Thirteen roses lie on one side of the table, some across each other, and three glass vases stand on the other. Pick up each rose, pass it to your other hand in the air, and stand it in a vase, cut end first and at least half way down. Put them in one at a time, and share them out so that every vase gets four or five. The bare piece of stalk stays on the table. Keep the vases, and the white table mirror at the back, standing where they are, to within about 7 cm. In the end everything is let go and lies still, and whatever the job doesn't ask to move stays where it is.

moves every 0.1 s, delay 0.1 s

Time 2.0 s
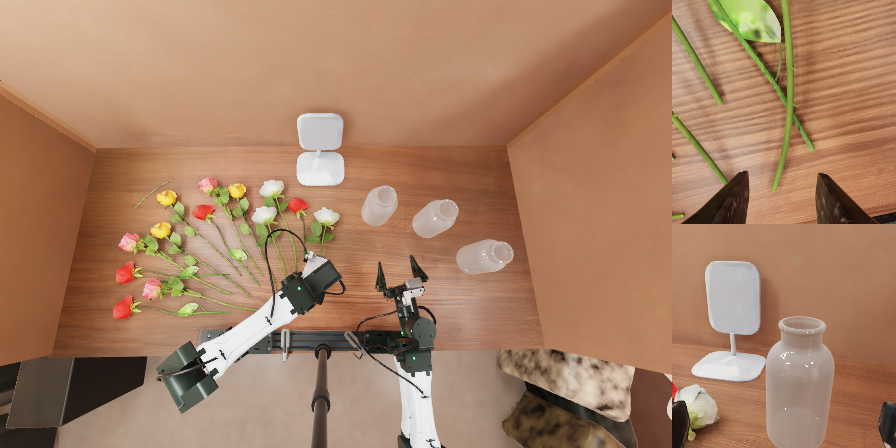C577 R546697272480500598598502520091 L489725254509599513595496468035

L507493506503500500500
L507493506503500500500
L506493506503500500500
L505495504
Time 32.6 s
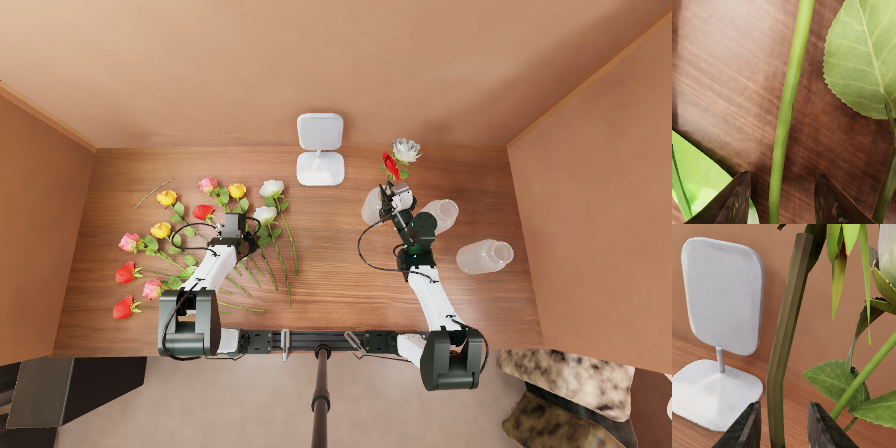C577 R539692325464519591592493538025 L430751286493598519586497551033

R502503497 L502503495498501499467
R504501494 L502502496499501499467
R506498487 L501501498499500499490
R508493481 L501501498
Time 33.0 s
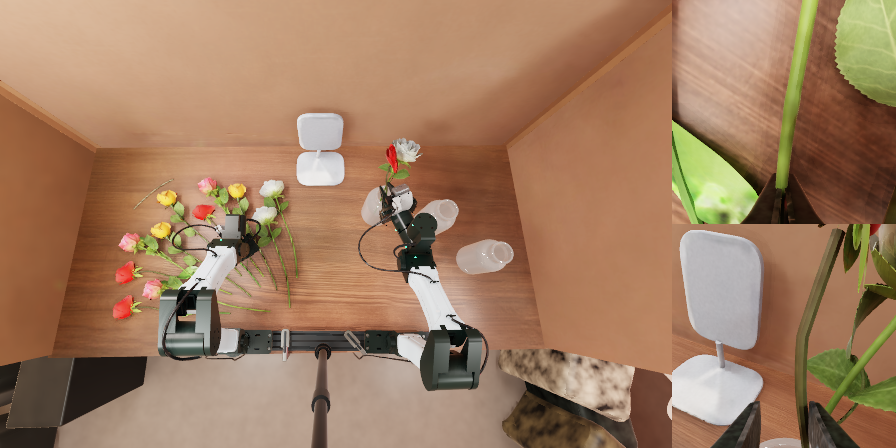C577 R540694324464521591593494537025 L430751285493598517586497551004

R510487473503499499500 L500500498
R512486470503498499500 L500499499
R509487465503498499500 L500492500
R505488463503497499500 L500486500
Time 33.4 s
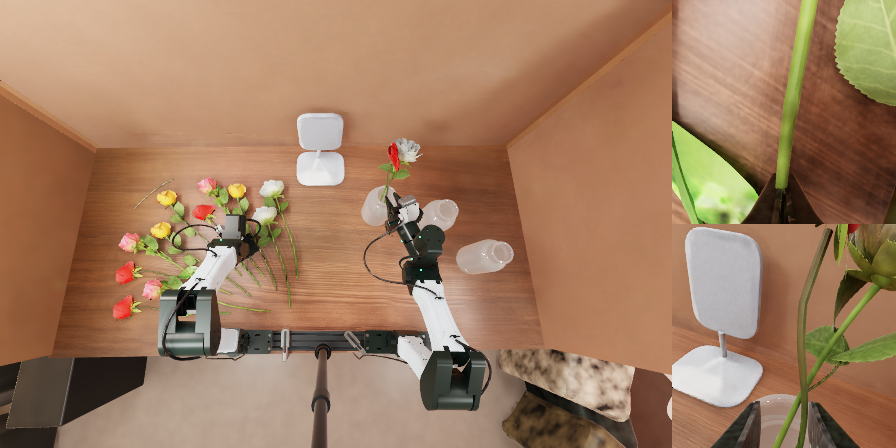C577 R544693316465521591593494537025 L430751285493598517586497550004

R497489461503496500500 L501473504502500499497
R492490461503495500500 L502462511505501499497
R486492459502495500525 L507453525513504498497
R481494459503495500525 L512447538519507498497
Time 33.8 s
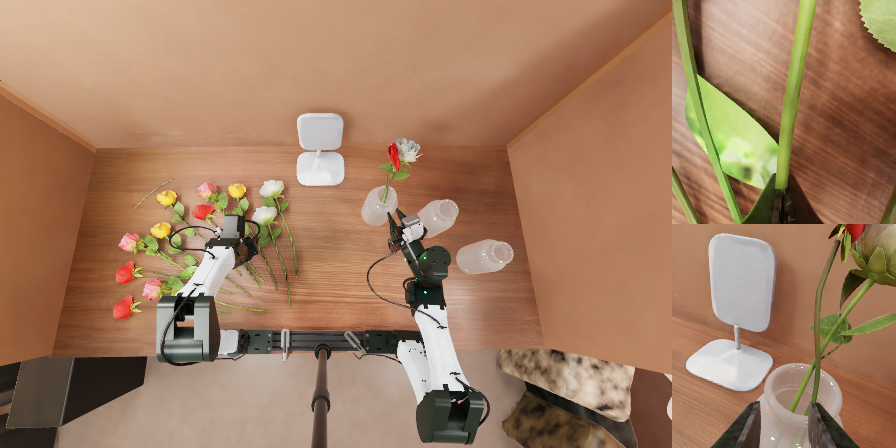C577 R544691302464520591592494538031 L431748281494599511586499550004

R478493462503494500512 L520448548526512497497
R477494465502494501500 L527452552529516496497
R479490473501495502500 L539454554533521495497
R479485479500496503500 L546455551534524494497
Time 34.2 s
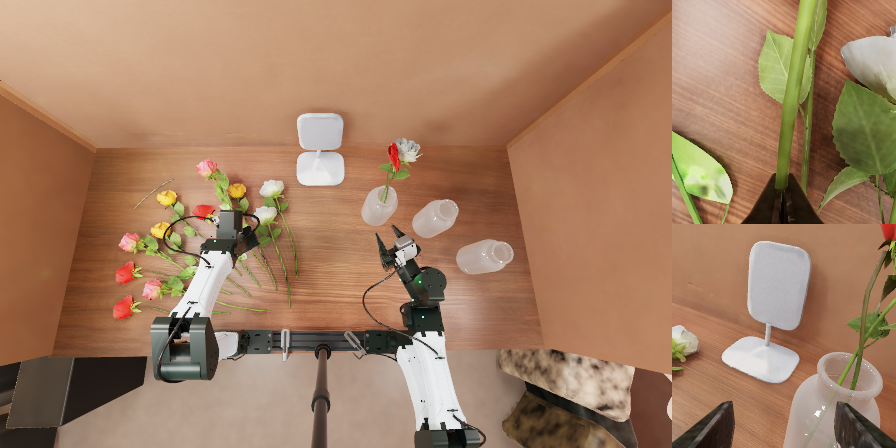C577 R536689289457518588589493545050 L436736294501594535590485540004

R478476488499496503500 L550454541534526495497
R477465494499496504500 L551456531532526496497
R477448498501496505500 L553451523532527497497
R476441499502496505500 L554446518533527497497
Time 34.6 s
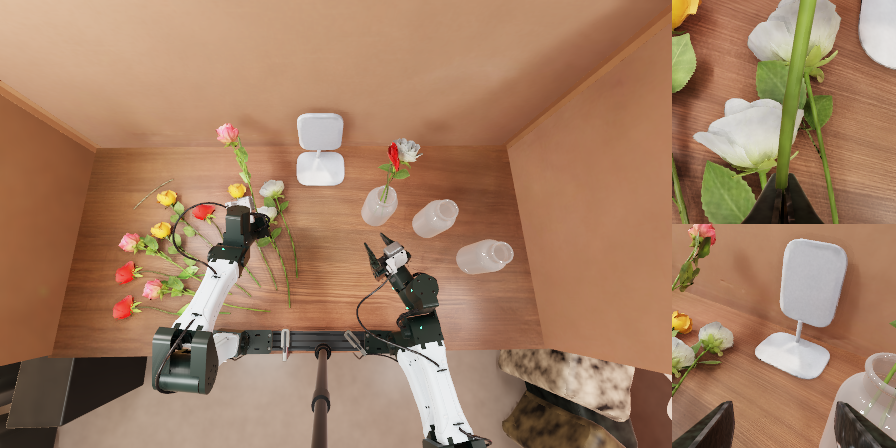C577 R528686283450522584585497552050 L451724310519573565595469508004

R476442497502496505500 L554441510533526498497
R476446496500496505500 L554439503533526499497
R477446493500496505500 L552437495534526500497
R477444491500496505500 L551436488535525500497
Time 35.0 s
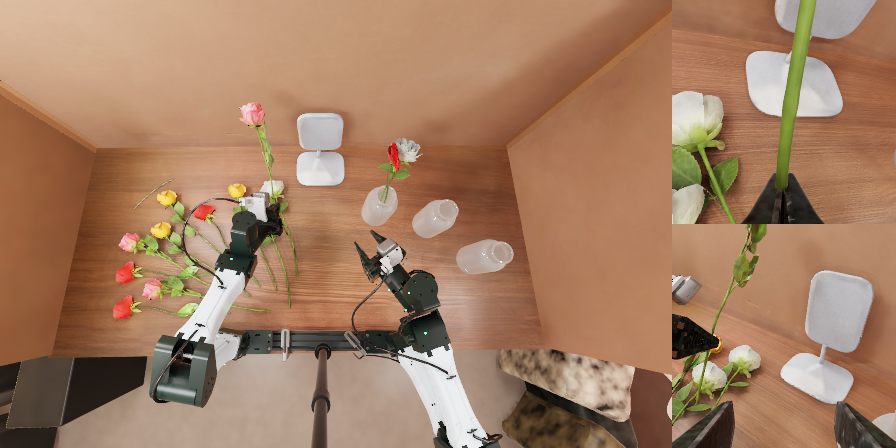C577 R519672281443522579581501559050 L467707316540545580591469472004

R478445488501495505500 L549436479535524500497
R478446487501496506500 L547436473535524501497
R481452487500496505500 L540442470532521501497
R485456487500497505500 L535448468529518501497
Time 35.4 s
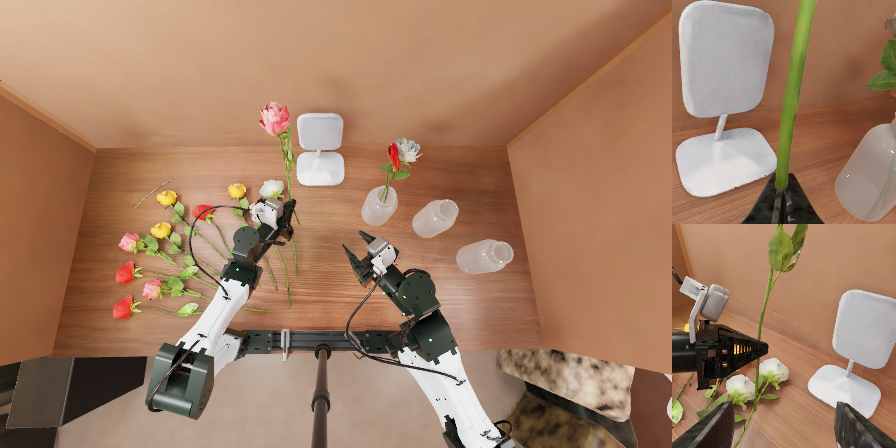C577 R511660277436524573576506565050 L481687311560512579580483442004

R490462490501499505500 L527460471522514501497
R492468492501499504500 L521468475518511501497
R496476496501500503500 L513476483512507501497
R498481498502501503500 L509482488508505500497
